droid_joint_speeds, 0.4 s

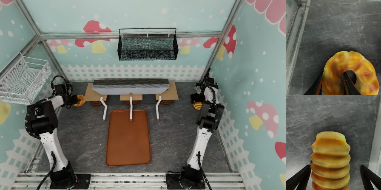R joints -22 144 126 -53 -6 -25, 528 -497 20, 31 -3 -95, 6 -100 5, 91. L joints 16 129 89 -14 7 9, 536 447 16, 59 7 -81, 11 -99 0, 32. Camera -119 -75 894, 63 0 -78, 0 -100 0

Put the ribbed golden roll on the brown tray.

[0.00, 0.00, 0.01, 0.00, 0.01, 0.00, 0.00, 0.00, 0.00, 0.00, 0.00, 0.00, 0.00, 0.69]
